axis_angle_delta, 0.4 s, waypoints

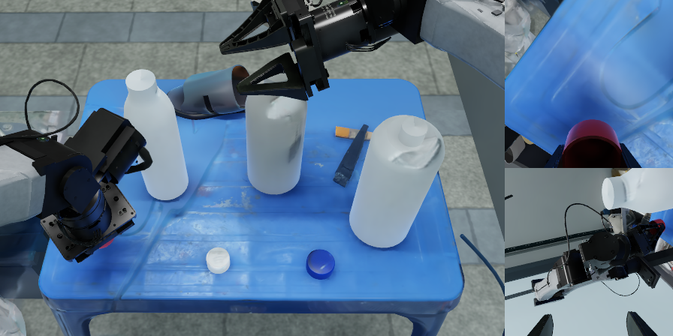R 305 28 315, -24 93 -26, -5 -28 -96, 59. L 225 232 73, 25 13 -96, 63 -77 6, 39. Camera -123 4 722, 58 2 -81, 1 -100 -1

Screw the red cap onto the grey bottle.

left position: 2.5 -4.0 6.8; rotation: 0.00 -0.93 -0.37 32.3; gripper: 0.0
